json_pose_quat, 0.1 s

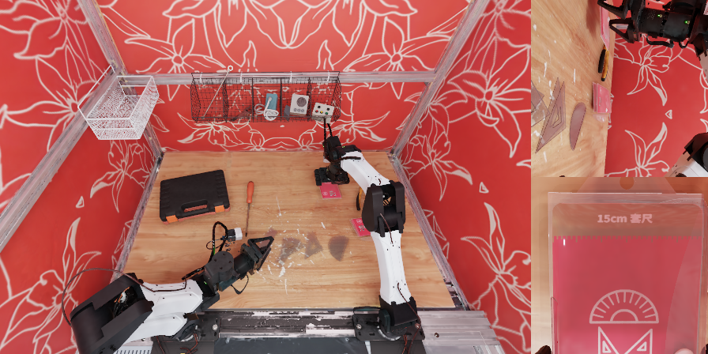R 519 -205 46, 25 -1 -97, 5 -100 3, 85. L 203 54 131, 64 -75 -15, 7 -14 99, 59. Camera -133 58 875, 64 0 -77, 0 -100 -1
{"right": {"position": [0.519, -0.205, 0.046], "rotation": [0.010, 0.991, 0.028, 0.127], "gripper": 0.085}, "left": {"position": [0.203, 0.054, 0.131], "rotation": [0.608, 0.717, 0.250, 0.234], "gripper": 0.059}}

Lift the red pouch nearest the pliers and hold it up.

{"right": {"position": [0.455, -0.158, 0.101], "rotation": [0.014, 0.978, -0.147, 0.147], "gripper": 0.074}, "left": {"gripper": 0.060}}
